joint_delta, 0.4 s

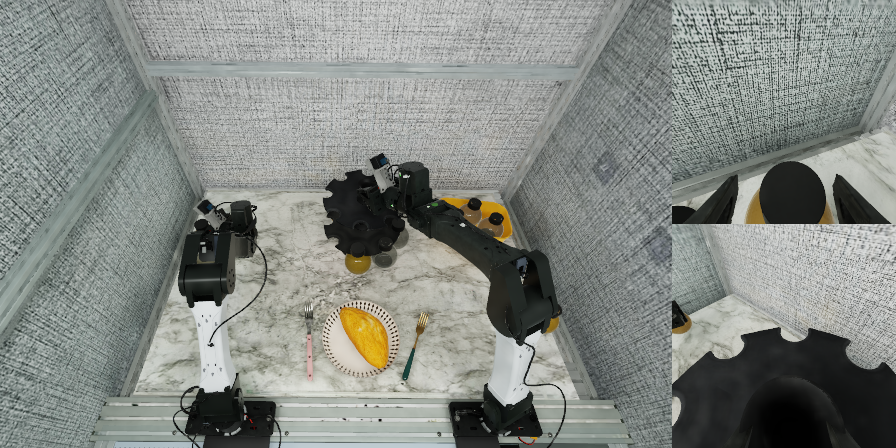R joints 24 113 94 -4 -15 -5, 519 -18 252, 70 61 -39, 65 -76 -1, 38. L joints 4 131 76 29 -64 -23, 509 485 99, 35 92 -19, 93 -36 0, 67. Camera -126 66 888, 63 0 -77, 0 -100 0

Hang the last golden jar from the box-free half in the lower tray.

R500500500500500500494 L501498498499516505501
